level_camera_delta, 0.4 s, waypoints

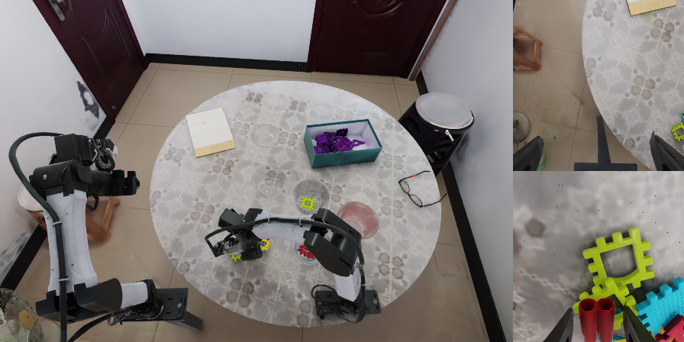R -42 949 298, -9 100 -2, -20 1 98, 42. L -397 661 401, 1 88 47, 100 -3 4, 92. Camera 980, -1 83 56, 100 2 0

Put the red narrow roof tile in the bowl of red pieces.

R499500499500500500471 L500500500500500500500
